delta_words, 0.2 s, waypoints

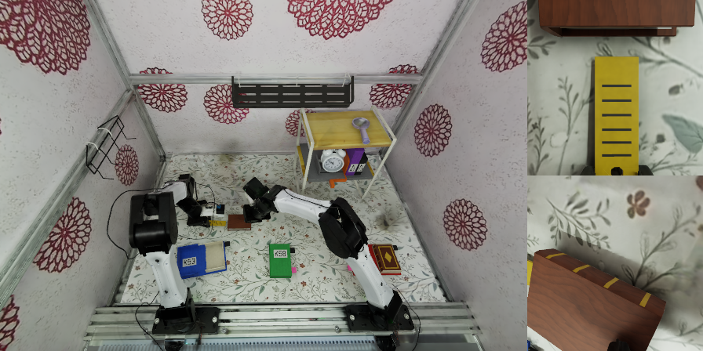R -61 844 469, -43 89 11, 87 38 31, 0. L -232 866 469, 32 95 0, 1 0 -100, 23. Camera 880, 0 77 64, 100 0 0

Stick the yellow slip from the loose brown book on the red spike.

R right 11 down 26 near 9 tipnear 2 tipright 4 L right 2 up 1 tipright 1 close 11
